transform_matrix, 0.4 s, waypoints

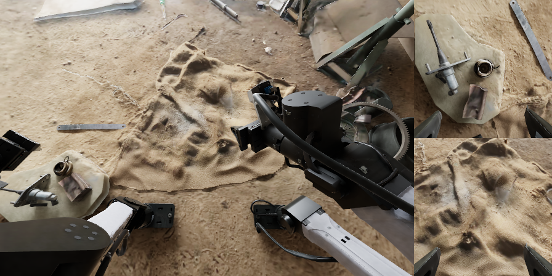R 248 -92 216, 67 36 -65, 47 -88 0, 91. L 122 480 226, 17 34 -93, 90 -44 0, 91. Camera 48 21 589, 38 1 -93, 1 -100 0
right matrix: 0.576 0.467 0.670 0.248 0.303 -0.884 0.356 -0.092 0.759 -0.002 -0.651 0.216; gripper: 0.091
left matrix: 0.411 0.896 0.165 0.122 0.829 -0.443 0.341 0.480 0.379 -0.003 -0.925 0.226; gripper: 0.091

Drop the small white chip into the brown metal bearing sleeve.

right matrix: 0.576 0.466 0.672 0.248 0.302 -0.885 0.355 -0.092 0.760 -0.002 -0.650 0.216; gripper: 0.092
left matrix: 0.403 0.899 0.173 0.123 0.825 -0.439 0.356 0.481 0.396 -0.001 -0.918 0.230; gripper: 0.092
